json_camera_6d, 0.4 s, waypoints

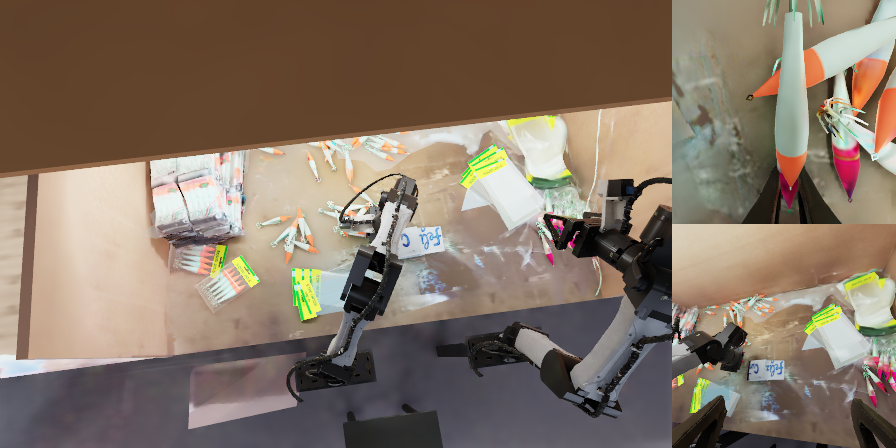R 449 -11 864, -29 -48 83, 95 -4 31, 93. L 93 26 1268, -31 27 91, 2 -96 29, 14. Camera 1239, 0 -28 -96
{"right": {"position": [0.449, -0.011, 0.864], "rotation": [0.113, -0.879, -0.464, 0.949, -0.042, 0.312], "gripper": 0.093}, "left": {"position": [0.093, 0.026, 1.268], "rotation": [-0.950, -0.106, -0.294, 0.019, -0.958, 0.286], "gripper": 0.014}}

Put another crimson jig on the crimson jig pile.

{"right": {"position": [0.449, -0.012, 0.864], "rotation": [0.113, -0.878, -0.464, 0.949, -0.044, 0.313], "gripper": 0.093}, "left": {"position": [0.116, 0.049, 1.230], "rotation": [-0.955, -0.096, -0.281, 0.012, -0.959, 0.284], "gripper": 0.000}}
